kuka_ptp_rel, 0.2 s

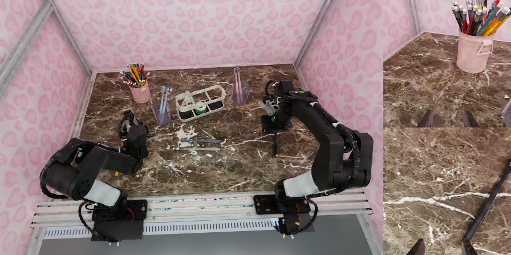R joints 0 80 58 -56 -4 -8, 272 -289 95, 17 8 -98, 16 -99 -5, 36. L joints -26 84 13 53 -43 -11, 335 268 107, 92 31 -23, 32 -95 -1, 30. Camera -176 21 847, 53 0 -85, -4 -100 -2

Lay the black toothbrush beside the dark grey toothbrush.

R: PTP_REL {A1 -3.67, A2 0.66, A3 -1.17, A4 1.35, A5 0.68, A6 1.76}
R: GRIP(36.7)
L: GRIP(30.2)
